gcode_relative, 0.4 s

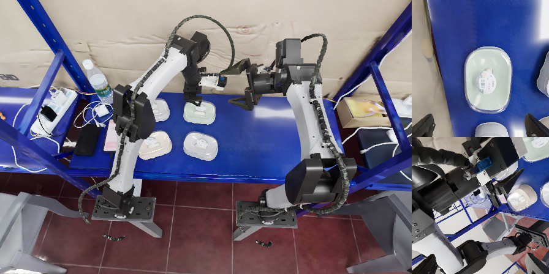R 304 -88 309, 23 86 -45, -42 -33 -84, 92. L 409 5 144, 10 -21 -97, -99 8 -12, 92. Camera -164 -28 848, 48 0 -88, 4 -100 2

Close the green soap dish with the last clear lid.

T1 G91 G1 X0.0 Y0.0 Z0.0 A0.0 B0.0 C0.0 S92.9
T2 G91 G1 X0.1 Y-0.5 Z-0.1 A0.0 B0.0 C0.0 S93.2
